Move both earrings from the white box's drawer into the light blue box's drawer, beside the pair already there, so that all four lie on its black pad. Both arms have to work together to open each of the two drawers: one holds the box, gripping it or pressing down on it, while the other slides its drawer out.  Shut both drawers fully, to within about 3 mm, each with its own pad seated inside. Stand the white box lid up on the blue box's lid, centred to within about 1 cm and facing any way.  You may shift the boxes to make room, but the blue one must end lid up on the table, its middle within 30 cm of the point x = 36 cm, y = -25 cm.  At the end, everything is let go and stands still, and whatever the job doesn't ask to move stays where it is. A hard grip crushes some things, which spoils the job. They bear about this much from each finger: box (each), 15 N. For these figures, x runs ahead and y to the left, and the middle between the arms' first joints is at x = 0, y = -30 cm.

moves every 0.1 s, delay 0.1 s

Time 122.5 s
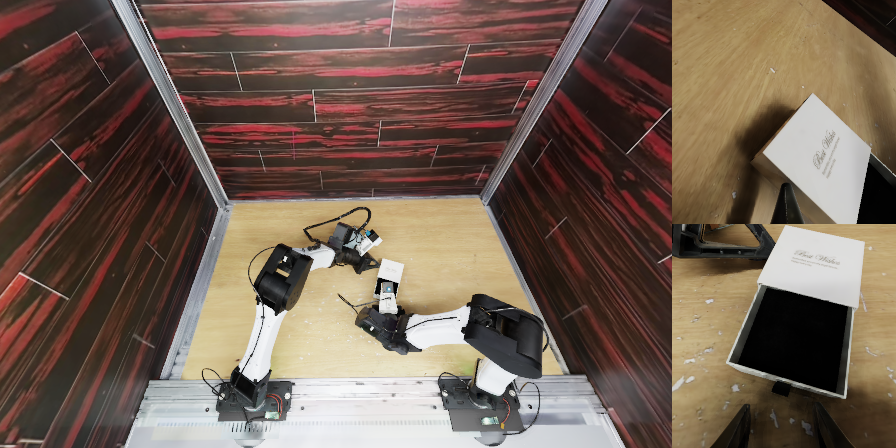C550 R534720342504565576600498496045 L534715377586551501526458413000

L499502498
L499502498
L500502498
L499502499
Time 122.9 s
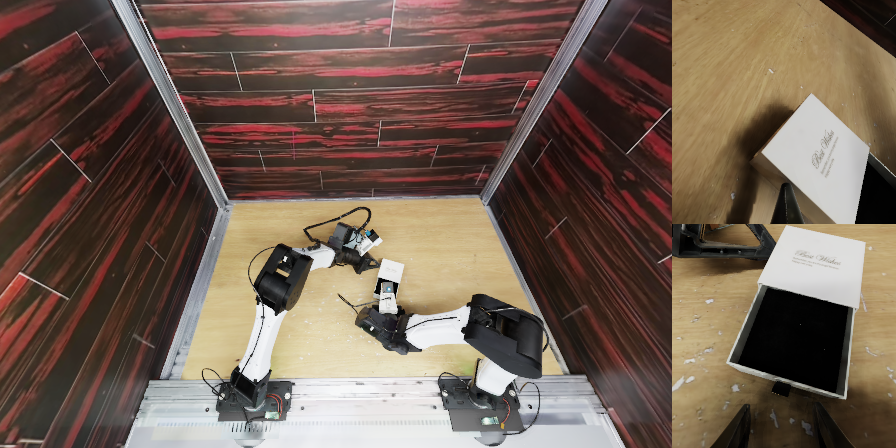C550 R534720342504565576600498496045 L534715376586551500525458413000

L499502499
L499502499
R499500499500501500500 L498495499
R498500498500503500500 L497488499
R498500498499506500500 L496480499
R500501497499507500500 L496472500
R504505497499508498500 L501469501501501499500
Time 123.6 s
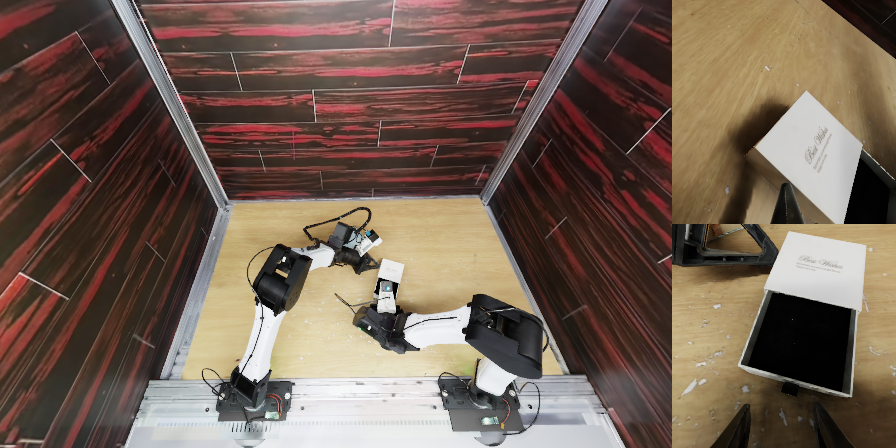C550 R532718342504564576600502492045 L533712375586552499525457413000

R508510495498508496500 L504470502501502499500
R508511495498509495500 L511479499500505501500
R507510496499509496500 L516487495499509502500
R507508497499509496500 L519498493498512502500
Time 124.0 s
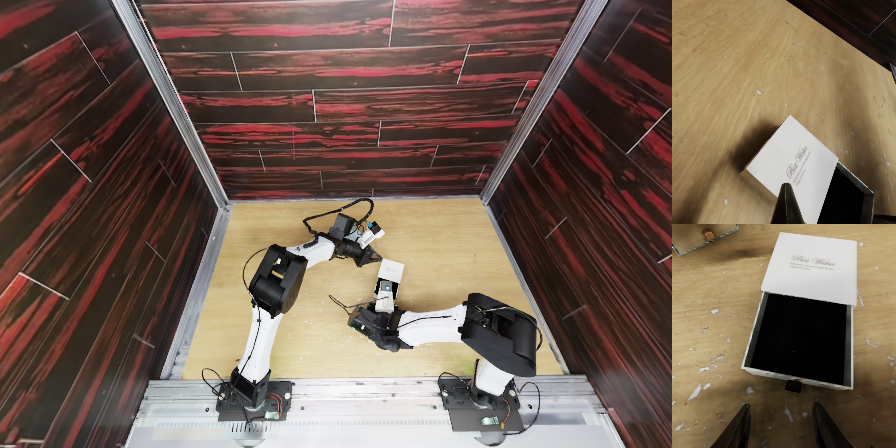C550 R532718342510565575599502485045 L536701377586550498521460411000

R508508497499509496500 L521514489497515503500
R508508497499509495500 L516538486493516505500
R508509497499508495500 L508550485492516506500
R508509496499506495500 L502545487492512505500
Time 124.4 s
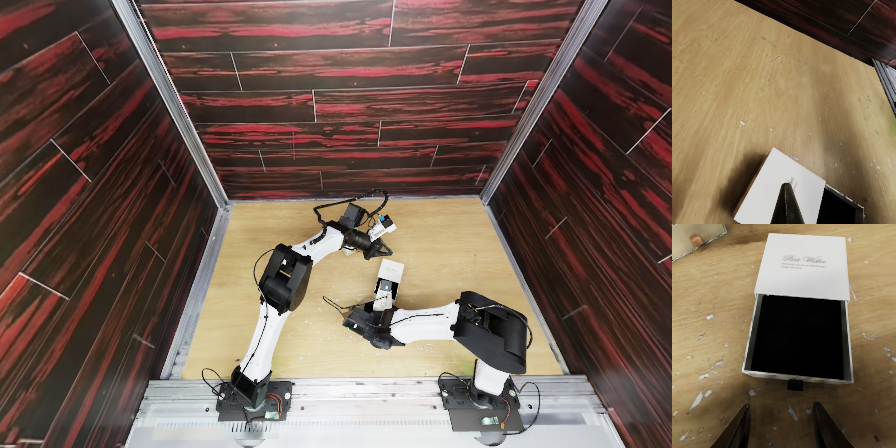C550 R531718342516565574597503477045 L543701377586550486507462408000

R509509496500506494500 L499536488493509504500
R508508497500505494500 L498529490495508502500
R507508498500505495500 L499526493496507502500
R507508498500504495500 L499527494495506502500
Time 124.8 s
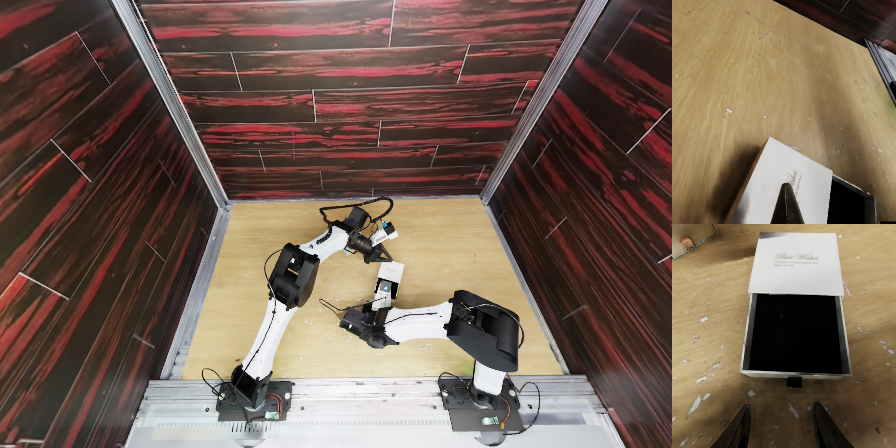C550 R531718342519565573596504472045 L544705375584550478499462408000

R507508498500504495500 L498529494495504502500
R506508498499504494500 L497530493494502503500
R506508498499504494500 L498529494495502503500
R506508497499503494500 L498529494495501503500
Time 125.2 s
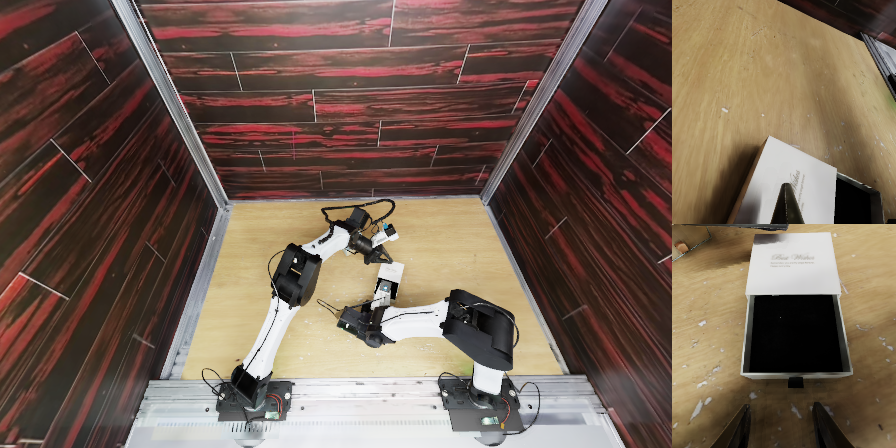C550 R530718342522565573595504468045 L544707375583550476496462408000

R508509497500502494500 L497529495494501503500
R508509497499501494500 L497526495494500503500
R508508497499501494500 L498524495494500502500
R507508497499500494500 L498523495494500502500
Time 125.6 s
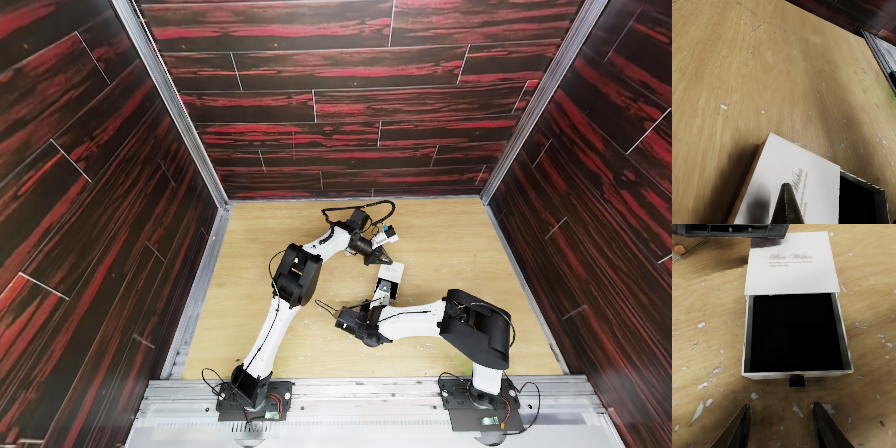C550 R531718342524565572594503466045 L544709375583550475496462408000

R506507498500500495500 L498523495495500502500
R504504499500500497500 L498523495495500503500
R502501500 L498522495495500503500
R502501499 L498516497496500502500
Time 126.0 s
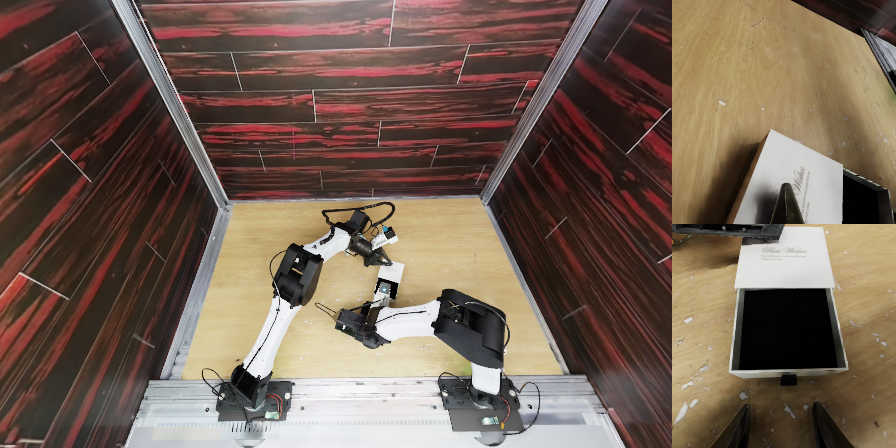C550 R532720341526564572594500466045 L544711375583550474495460408000

L498513498497500503500
L497512498497499504500
L497512498498499504500
L497512498498499505500
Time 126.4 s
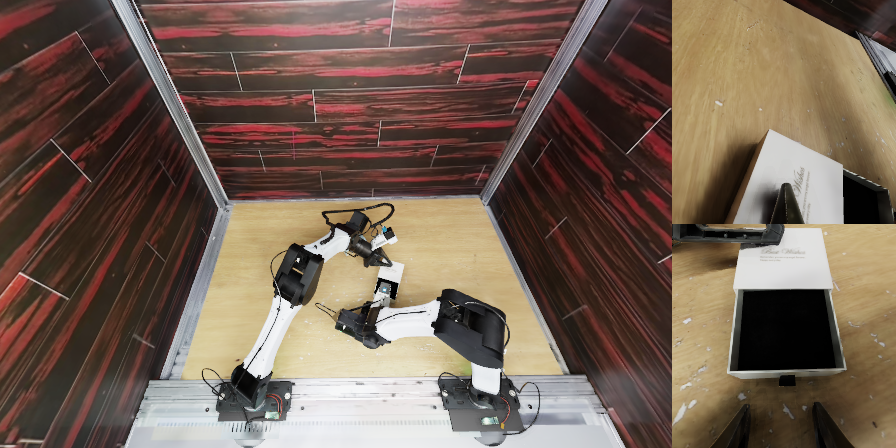C550 R532720341527564572594499466045 L544711374584548473494459409000

L497512498498499505500
L497511498498499504500
L497511498499499504500
L498510499499499503500
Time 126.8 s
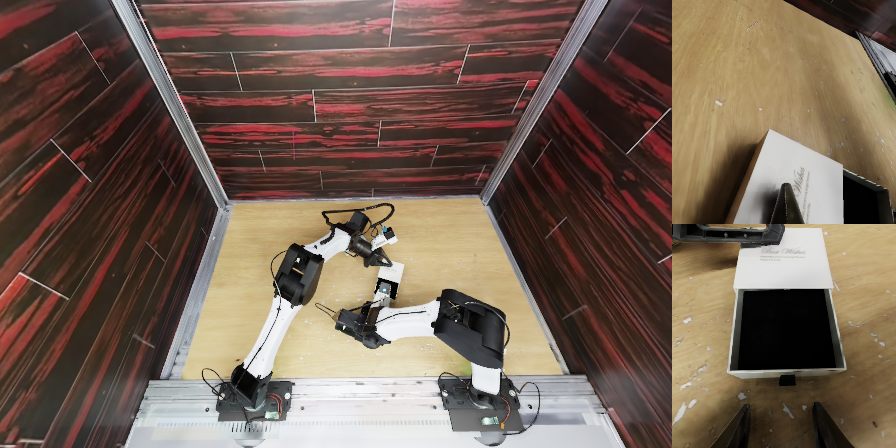C550 R532720341527564572594499466045 L544711374584548473494459409000

L497510499499499504500
L497510498499499504500
L498510499499499503500
L498509499499499503500
L498510499499499503500
L498510499499499503500
L498509499499499503500
L498510499499499503500
L498510499499499503500
R501500503 L498509499499499503500
R503501506 L498509499499499503500
R504501510 L498510499499499503500
R503500512 L498509499499499503500
R504498516 L498510499499499503500
R504498518 L498510499499499503500
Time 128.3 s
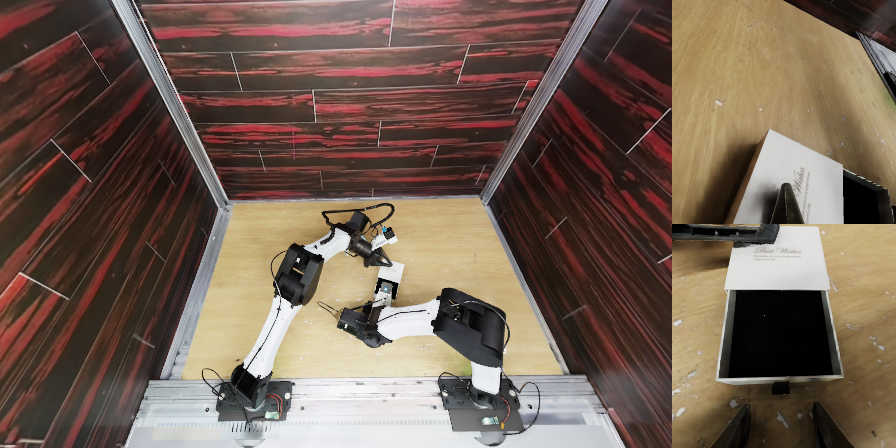C550 R534721343527564572594499465045 L544711374584548473494459409000

R504497522 L498509499499499503500
R504496525 L498509499499499503500
R504495528500498502500 L498509499499499503500
R503495527500497502500 L498510499499499503500
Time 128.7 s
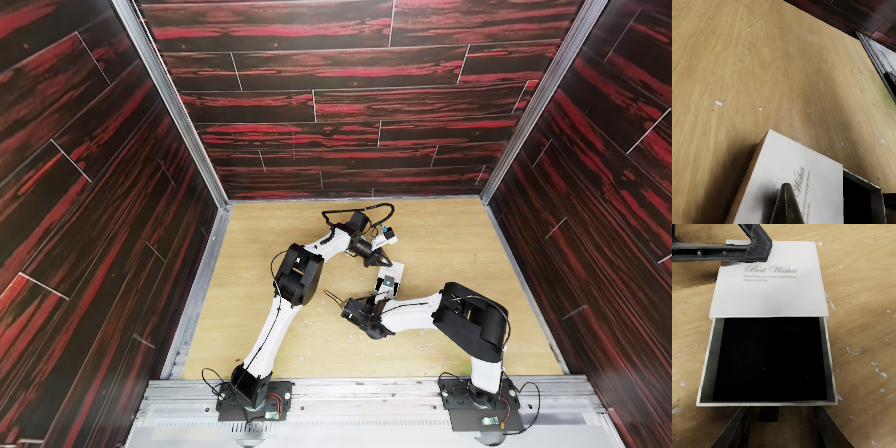C550 R538721350530563571593497464045 L544711374584548473494459409000

R500495521500496502500 L498510499499499503500
R498494518499496503500 L498510499499499503500
R497494516499496503500 L498510499499499503500
R497494515499497504500 L498510499499499503500
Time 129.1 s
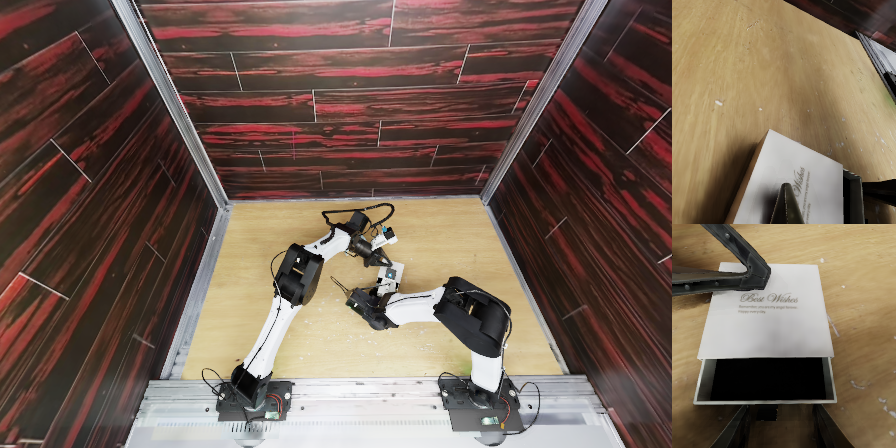C550 R540721355530563572594496465045 L544711374584548473494459409000

R497494514499498504500 L498510499499499503500
R496494513499498504500 L498510499499499503500
R496494513500498504500 L498509499499499503500
R496494514500498504500 L498509499499499503500
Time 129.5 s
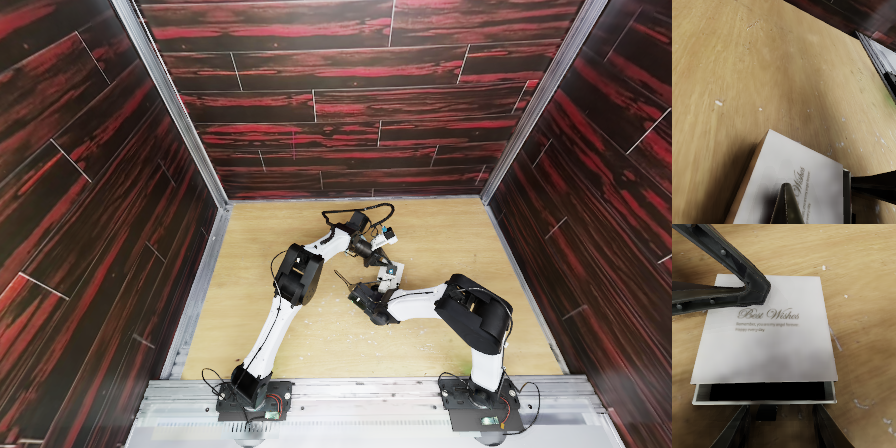C550 R541721358530563572594495465045 L544711374584548473494459409000

R495494512500498504500 L498509499499499503500
R494494510500498504500 L498510499499499503500
R492494507500497504500 L498510499499499503500
R492494507500498505500 L498510499499499503500
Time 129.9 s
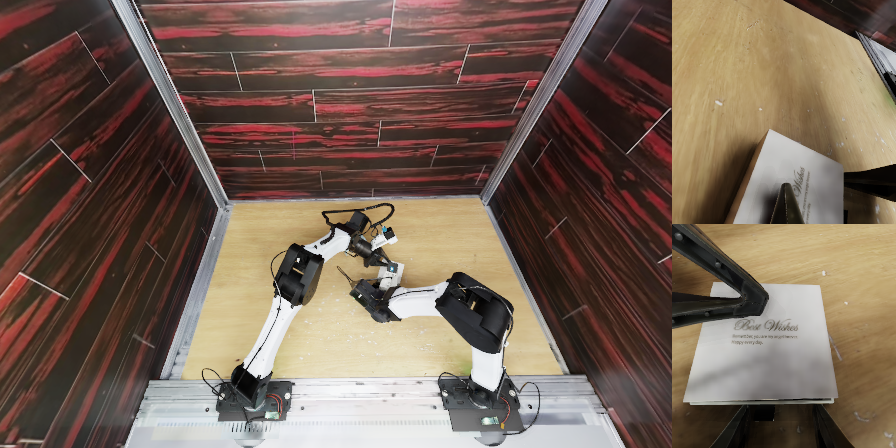C550 R542721359530563571594494466045 L544711374584548473494459409000

R492494507500498505500 L498509499499499503500
R493494506500498505500 L498510499499499503500
R493494506500499504500 L498510499499499503500
R494494504500499504500 L498510499499499503500
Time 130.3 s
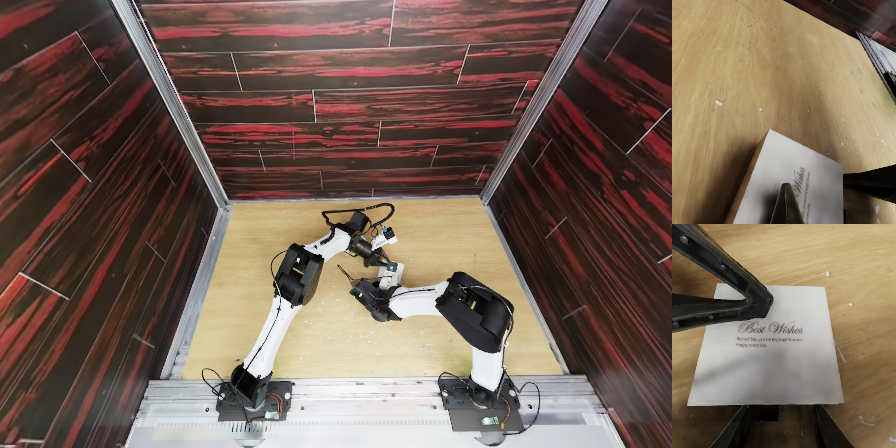C550 R541721360528564571594496466045 L544711374584548473494459409000

R495494503501499503500 L498510499499499503500
R496494502 L498509499499499503500
R498495502 L498509499499499503500
R499497501 L498509499499499503500
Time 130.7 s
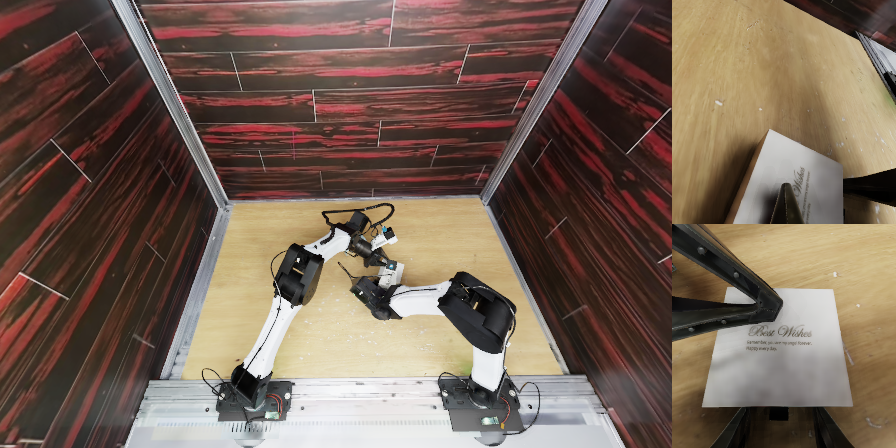C550 R540720360526565572595498468045 L544711374584548473494459409000

L498510499499499503500
L498509499499499503500
R499500495500500500540 L498509499499499503500
R497500489500500500540 L498510499499499503500
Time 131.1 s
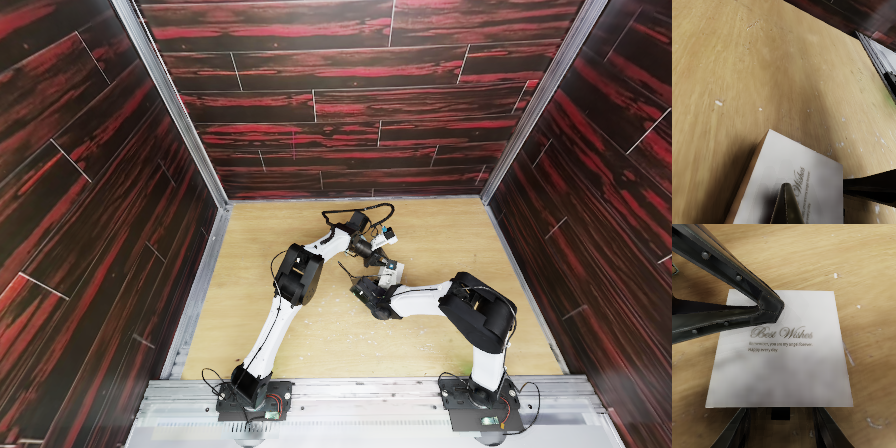C550 R540720360526565572595498468064 L544711374584548473494459409000

R497500489500500500529 L499506499500499502500
R499500489499501500526 L500502500500500500500
R499500490498501500526 L499491500
R499500491498500501526 L499479501
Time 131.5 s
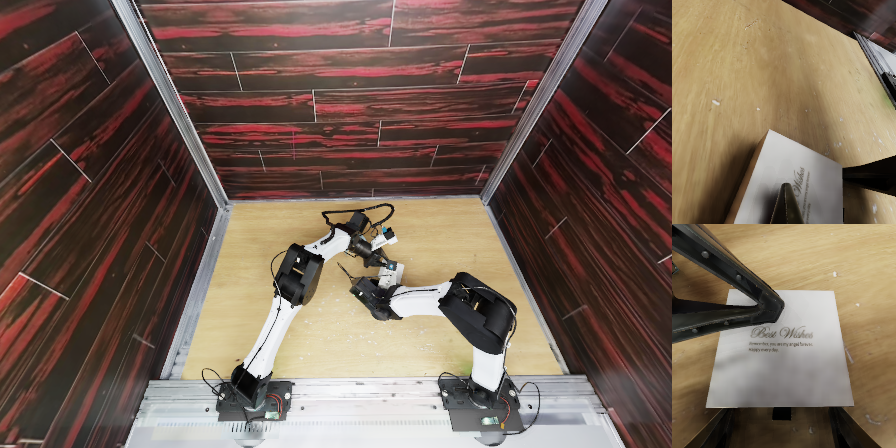C550 R540720359526565571594498467067 L544711374584547471493457410000

R499500492497500501526 L499464502
R500500493497501501526 L500450503
R500500494497501501526 L501444505504500497500
R500501496497501501526 L492437506506500494500
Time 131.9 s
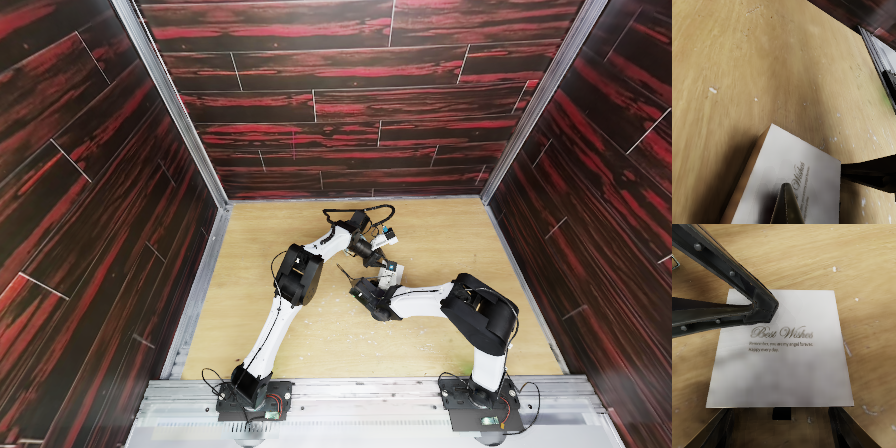C550 R539720358525567570594498467067 L542710373580553471499453412000

R500501498497500501526 L481433506508499493500
R500501499497500500526 L478434505509499492500
R500501499498500500526 L484431509511500490500
R500502499498500500526 L478432512515498489500
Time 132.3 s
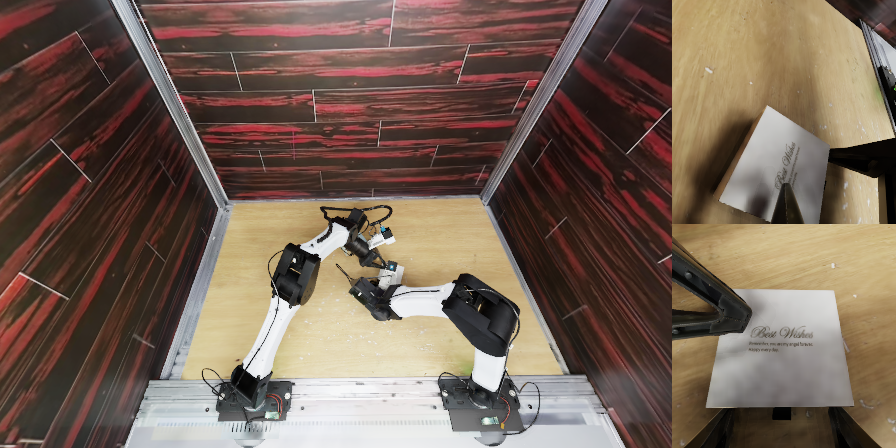C550 R539720357525568569594498467067 L537707372577556470503450414000

R501502500498500501526 L471437511517496491500
R501502500497500501526 L462440510519494492500
R500502499497500501526 L474438516520495490500
R499502499497500501526 L474440520523494490500
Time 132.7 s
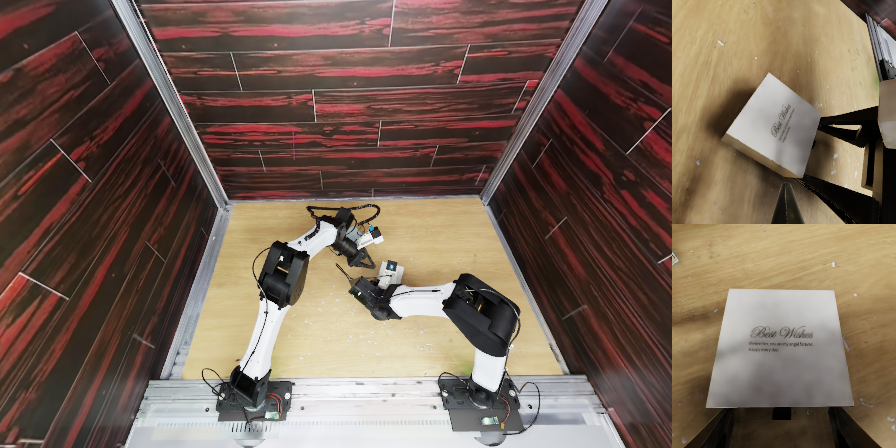C550 R539719357525569568594498467067 L525705370576560476511451413000

R499502499497500501526 L473444519525493491500
R499502499497500501526 L465448516525492493500
R500503499497499501526 L476445519524494492500
R500503499497499501526 L475444523526493492500
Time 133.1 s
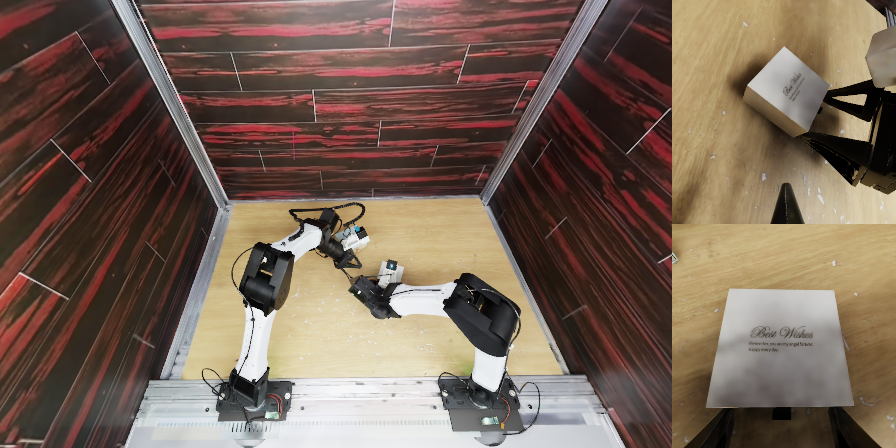C550 R539719357525570567594498467067 L513704370574565487520459411000

R500502499497499501526 L473447521526492492500
R500502499497500500526 L465450517526491494500
R500502500497500500526 L461447522527489493500
R501500501499500499510 L461446524529489493500
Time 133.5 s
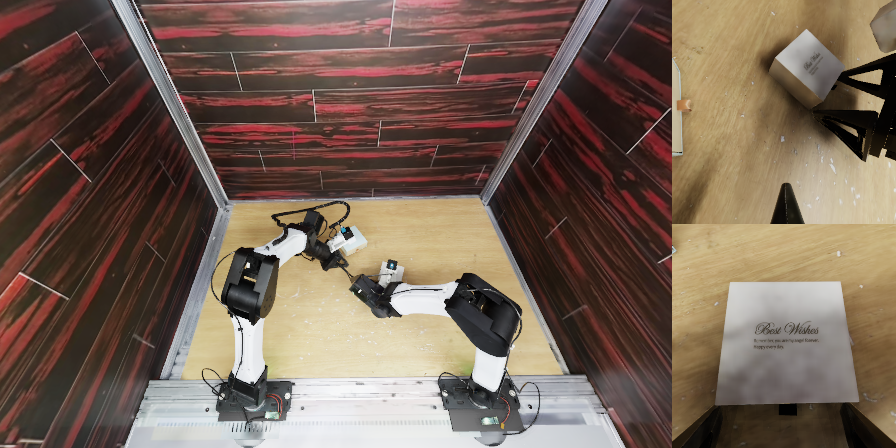C550 R538720356522574563595499468093 L501703371572569500531468410000

R503497504500501499500 L461447523529490493500
R503497504 L476449522526494493500
R502497503 L475450522526495493500
R501498502 L474451520526495493500
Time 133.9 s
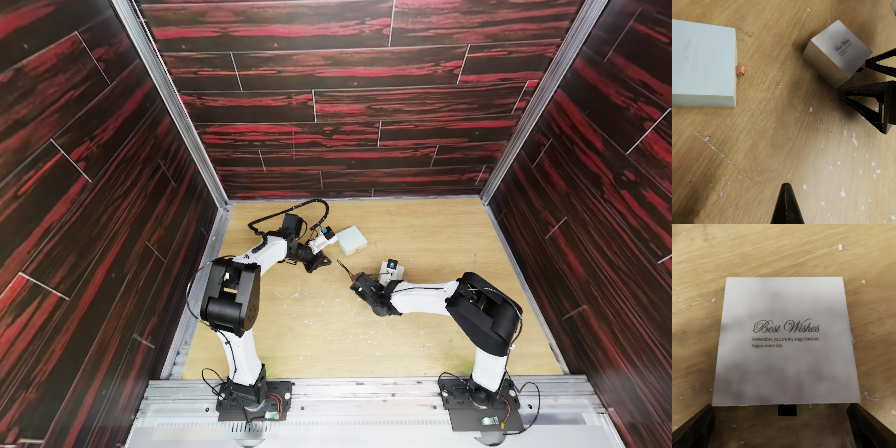C550 R538720357522575563594500467093 L490702373570570515541478411000

R501498501500500499500 L469452517526494494500
R501499501 L472450519526495494500
R501499501 L479449520525498494500
R501499501499500500500 L485451518523500494500
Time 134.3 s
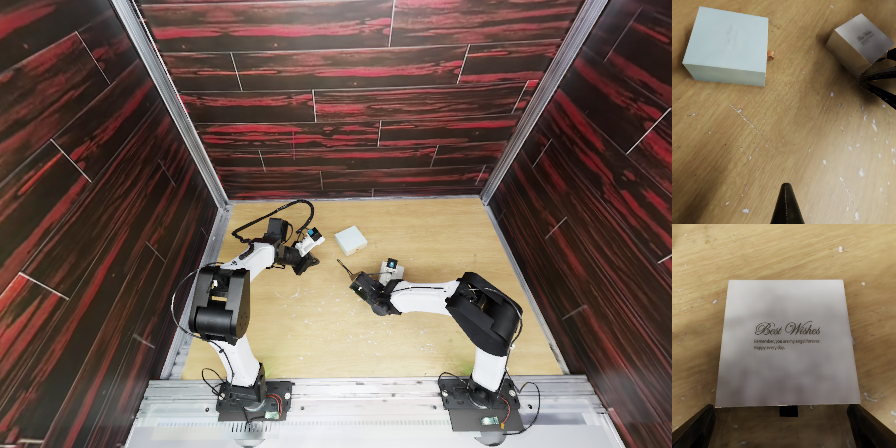C550 R538720357522575562594499467093 L479702373568569525549484414000

L487454516521501494500
L490454514520502494500
L492453514520503493500
L494452513520503493500
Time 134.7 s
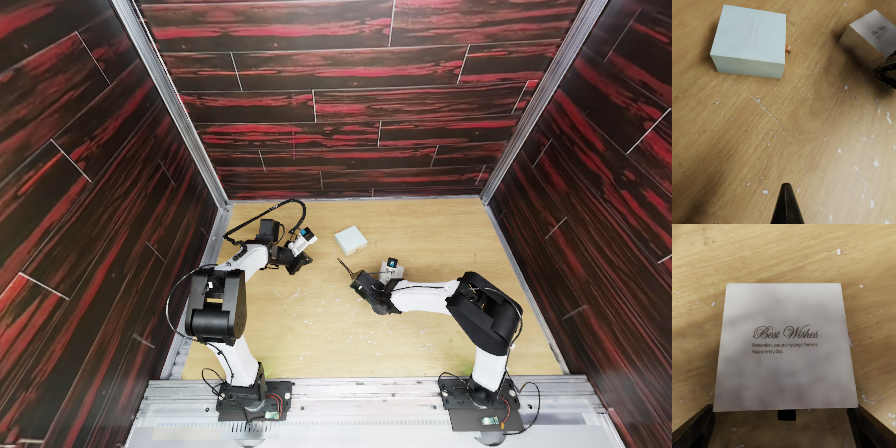C550 R539720357523575562594498467093 L474702375566569529551487415000

L495452511519503493500
L497453510519503493500
R499500500499500501500 L497452510518503492500
L500452510518504492500
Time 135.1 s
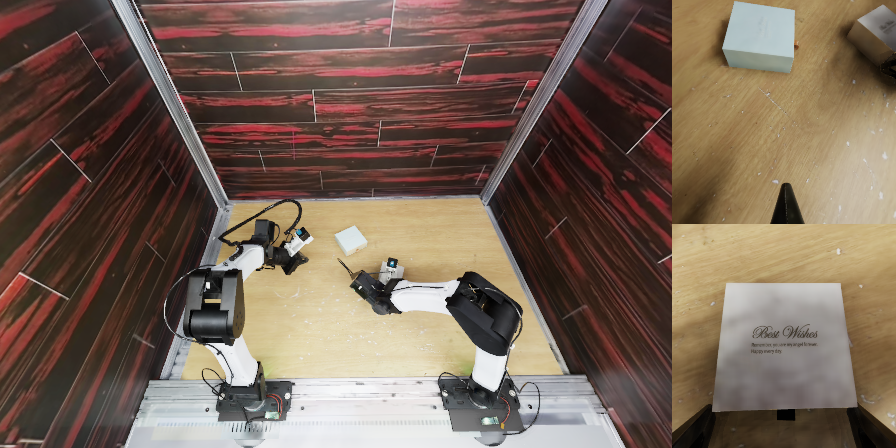C550 R539720357523575562594498467093 L470703375565569530552488415000

L502451511518504492500
L505452510518504493500
L506452510517504493500
L505452510517504493500
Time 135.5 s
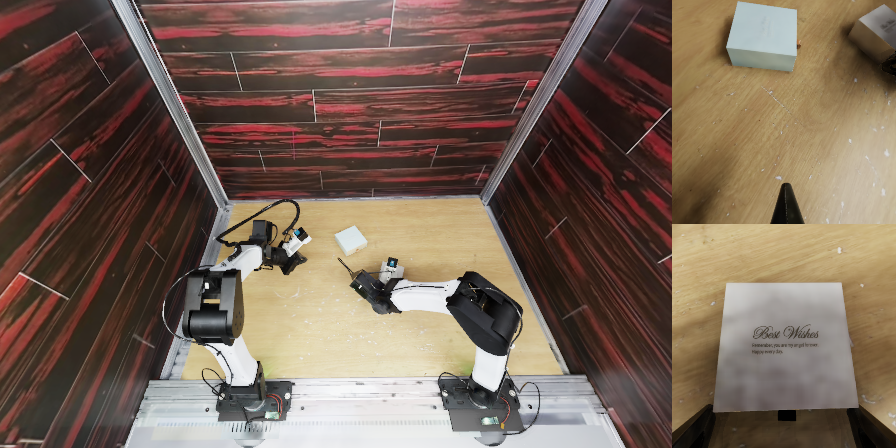C550 R538720357523576561594499467093 L470703375565569531552489415000

L505452510517504492500
L505455510516503493500
L504463509513503494500
L504476506509502496500
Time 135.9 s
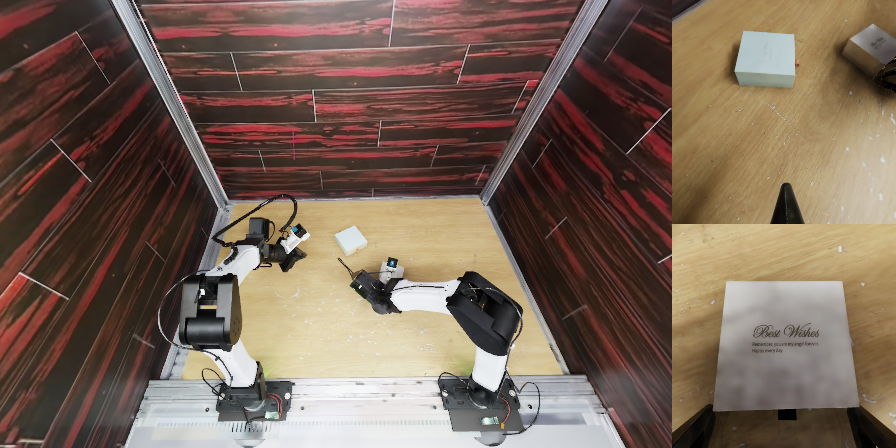C550 R538720357523576561594499467093 L470694377569562537549496413000

L502487504505501498500
L501495502
hold
hold
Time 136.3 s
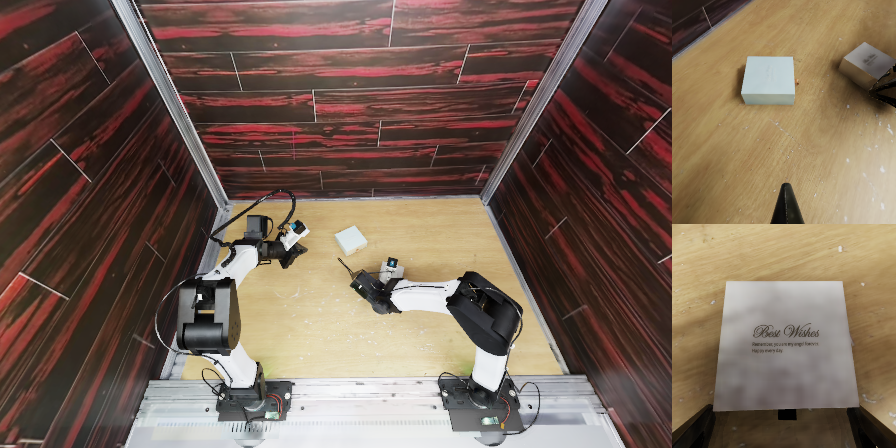C550 R538720357523576561594499467093 L471691378571559538548499412000

hold
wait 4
R503500502
R505500505
R507500510500499500500
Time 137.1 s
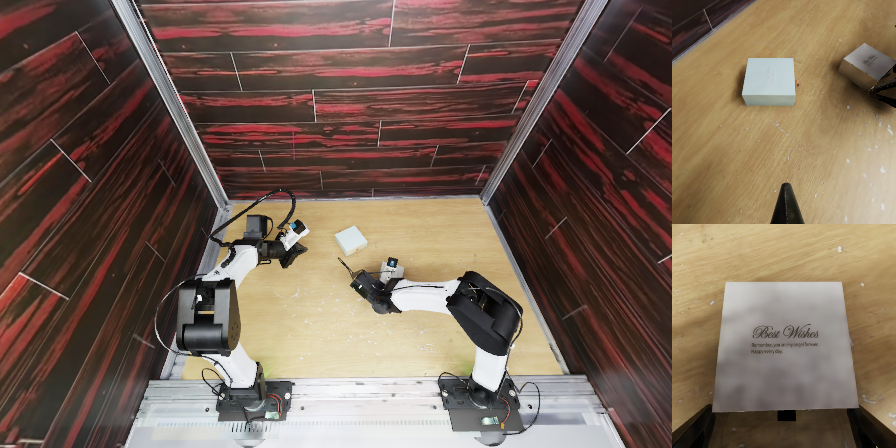C550 R539720358523576561594498466093 L471690378571559539548499412000

R506500514
R505499517
R503499518
R501500518501497501500
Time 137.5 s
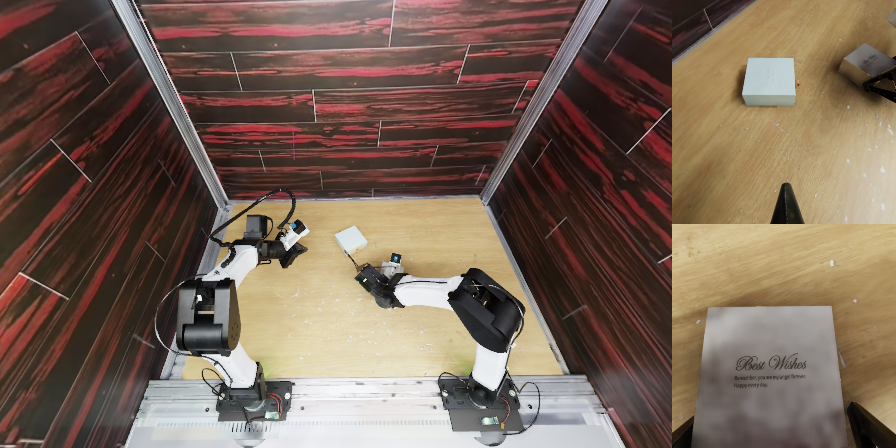C550 R543720362524576560594497466093 L471690378571559539548499412000

R497500513501497501500
R497502510
R497503509
R498504510
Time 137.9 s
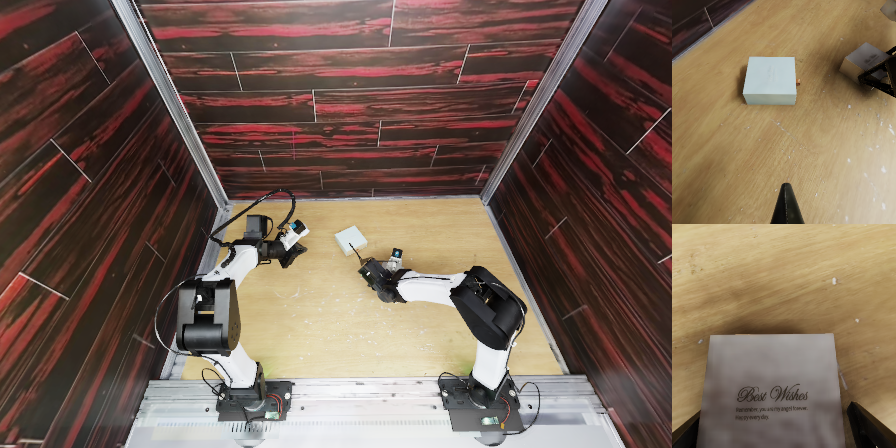C550 R543719365523576561594498467093 L471691378571559539549499413000

R499504511
R499506511
R499507510
R499508507
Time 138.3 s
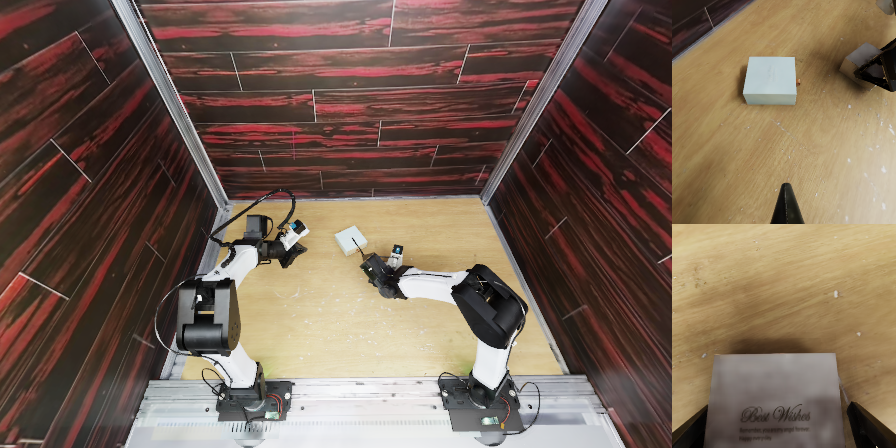C550 R544718368522576562594499467093 L471691378571559539549499413000

R498508504
R497508502
R497508502
R497508502
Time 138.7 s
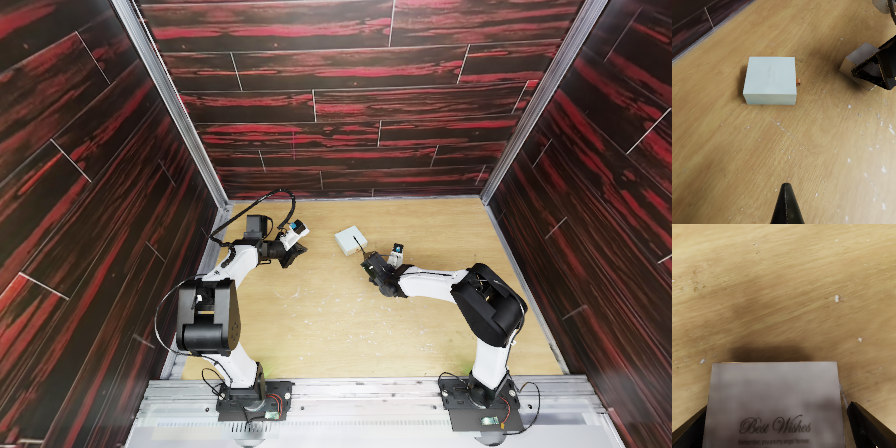C550 R544718369522576562595499468093 L471691378571559539549499413000

R498506501
R498503501
hold
hold
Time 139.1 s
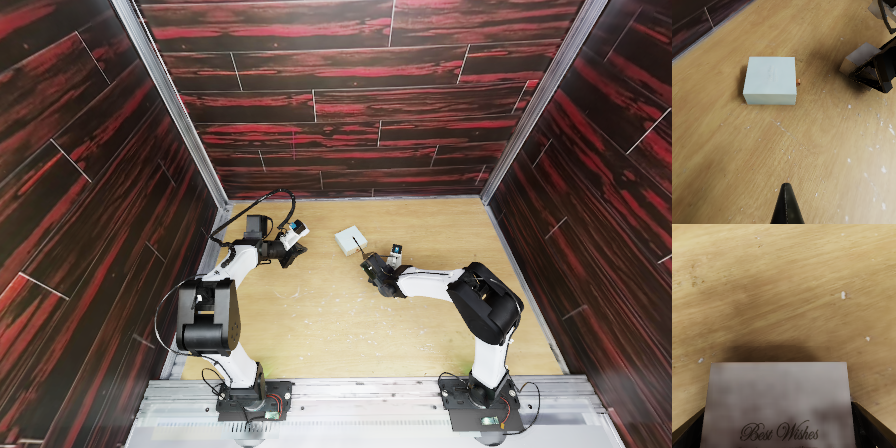C550 R544720369522576561595499468093 L471691378571559539549499413000

hold
hold
R500500499500500500495
R500500499500500500495
R500500499500500500495
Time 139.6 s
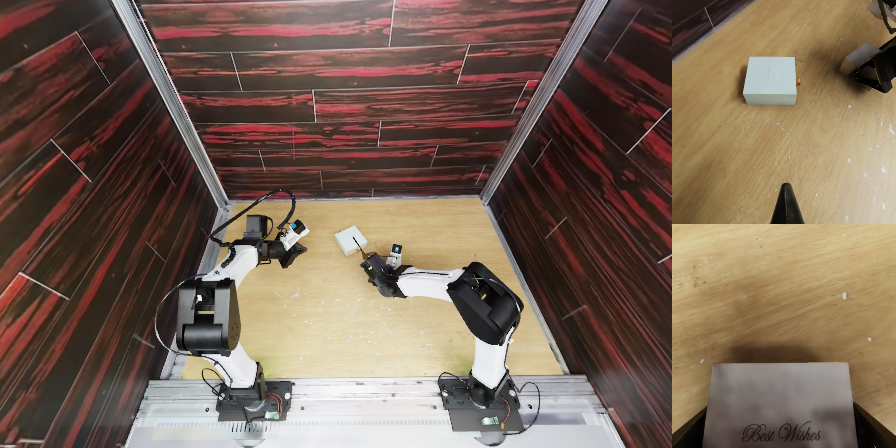C550 R544720369522576562595499468089 L471691378571559539549499413000

R500500499500500500495
R500500500500500500495
R500500499500500500495
R500500499500500500495
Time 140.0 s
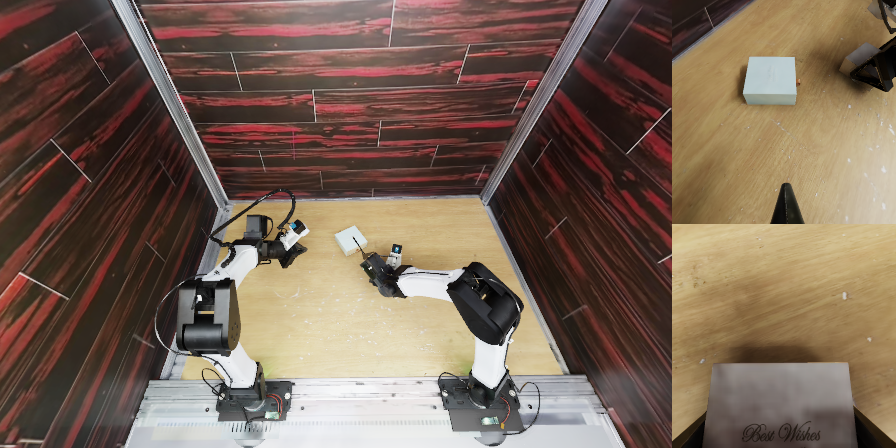C550 R544720369522576562595499468082 L471691378571559539549499413000

R500500499500500500495
R500500500500500500495
R501500500500500500495
hold
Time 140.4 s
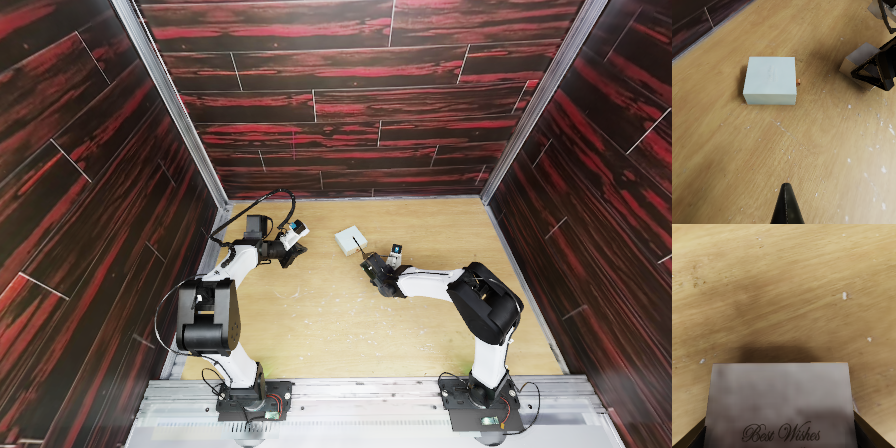C550 R544720369522576562595499468078 L471691378571559539549499413000

hold
R500500499500500500508
hold
hold
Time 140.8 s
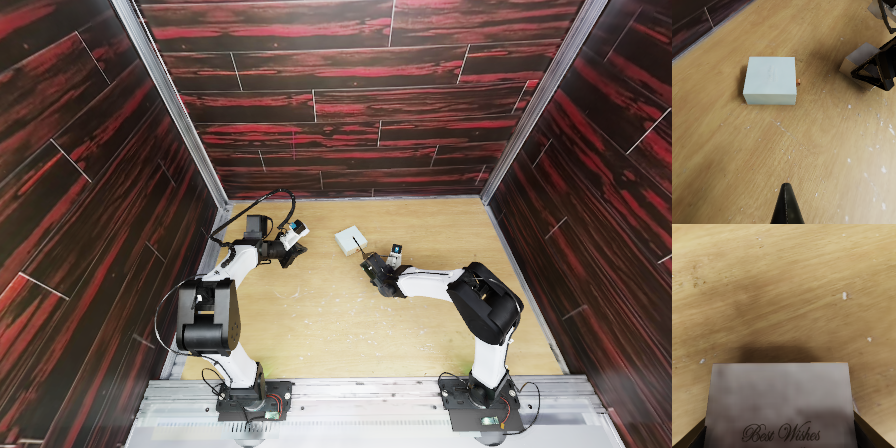C550 R544720369522576562595499468078 L471691378571559539549499413000

hold
R501490500
R501480500
R497467503499498500500
R493453507499495500500
R484450517498488501500
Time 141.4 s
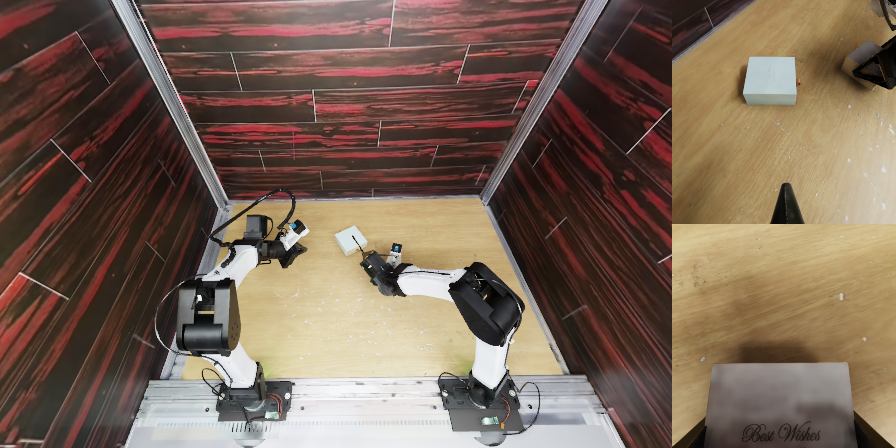C550 R542715370521577560595497470078 L471690378571559539549499413000

R480454522497483501500
R479468523496478500500
R478478522495475499500
R475486521495473499500
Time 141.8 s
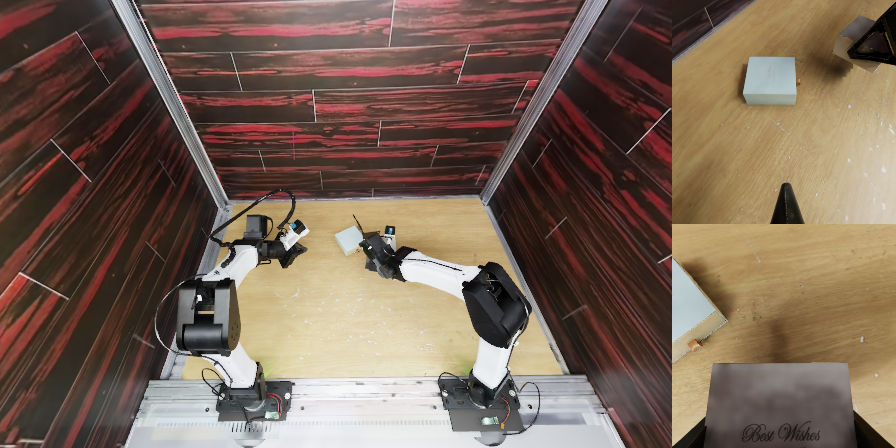C550 R536704378509578562599500486078 L471690378571559539549499413000

R473489523496473499500
R471494524497472499500
R471496524499472499500
R470496526501472500500
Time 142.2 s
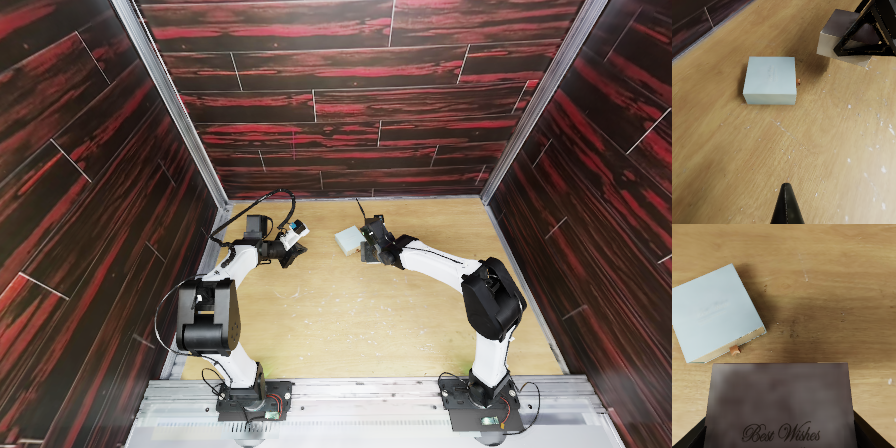C550 R529701385494580559599499511078 L471691378571559539549499413000

R467494529503472501500
R465493531505473503500
R466492530506476503500
R470493526506479503500
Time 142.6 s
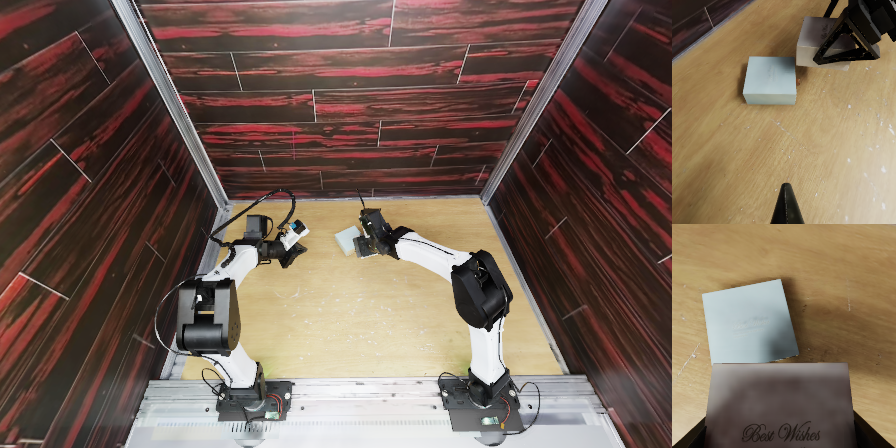C550 R522702392482580556595499532078 L471691378571559539549499413000

R477492519505485503500
R482495517504490503500
R484497515504493503500
R485498516504495503500
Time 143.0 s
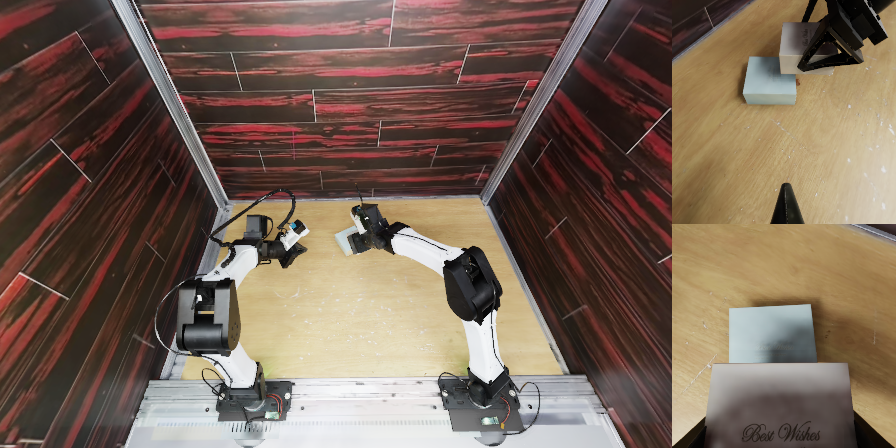C550 R516703397473579555589499545078 L471691378571559539549499413000

R488499515503496503500
R488497514503497503500
R488496514503497503500
R489496514504498503500
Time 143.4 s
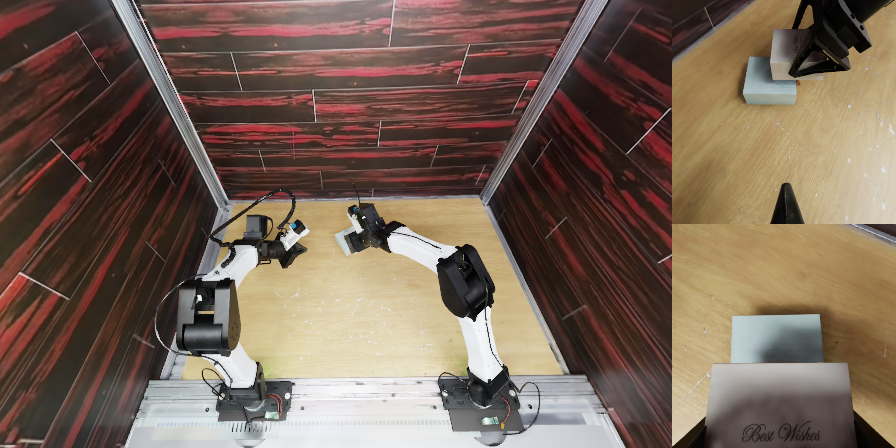C550 R514705399472579554588499547078 L471691378571559539549499413000

R489497513503498503500
R491497511503498503500
R492495509503498503500
R494493508503498503500
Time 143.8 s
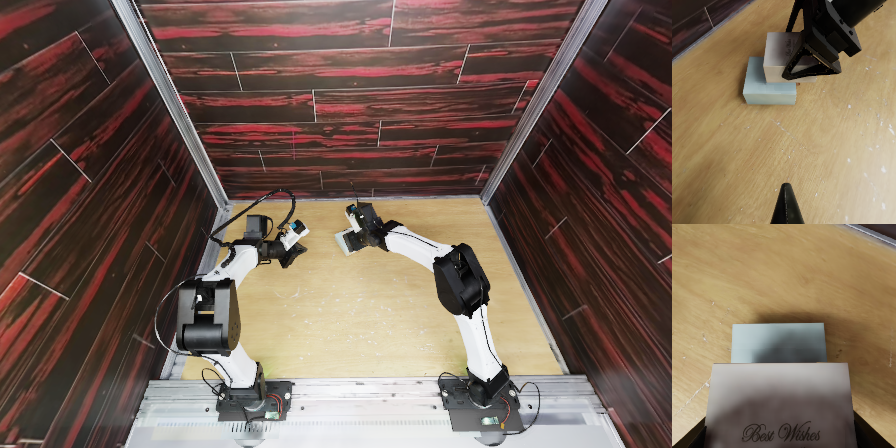C550 R512706401471579554588499548078 L471691378571559539549499413000

R494492508503499503500
R494492508503499503500
R494492508503499503500
R495493507503499503500
